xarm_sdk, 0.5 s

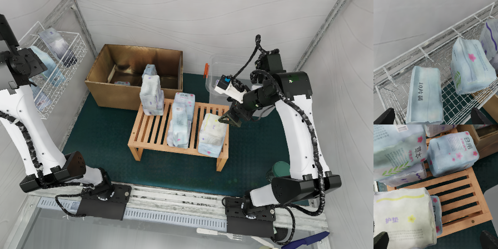R 249 -138 340, 20 59 -78, 95 -30 1, 91. L 207 478 479, 50 67 -55, 79 -61 -3, 79. Camera -167 -34 879, 53 3 -85, 11 -99 3
right.set_servo_cartesian([248.9, -137.7, 340.3, 179.1, -38.5, 73.0])
right.set_gripper_position(838)
left.set_servo_cartesian([206.9, 478.1, 478.7, -177.4, -56.4, 50.2])
left.set_gripper_position(729)

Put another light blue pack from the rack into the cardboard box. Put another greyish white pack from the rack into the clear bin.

right.set_servo_cartesian([217.3, -124.6, 337.3, 181.1, -39.4, 77.3])
right.set_gripper_position(848)
left.set_servo_cartesian([201.5, 486.6, 477.7, -179.9, -53.6, 51.6])
left.set_gripper_position(721)
